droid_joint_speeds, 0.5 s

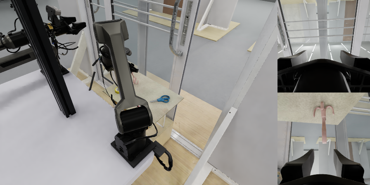R joints 64 137 -73 75 -38 -35, 340 92 739, 80 21 -56, -23 97 3, 39. L joints 1 2 1 -5 2 7, 188 301 978, 100 1 2, -1 100 4, 86. Camera -211 -528 1276, 53 53 -66, 71 -70 1

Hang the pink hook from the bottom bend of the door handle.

[0.00, 0.01, -0.02, 0.03, 0.00, -0.03, 0.55, 0.00, 0.00, 0.00, 0.00, 0.00, 0.00, 0.00]
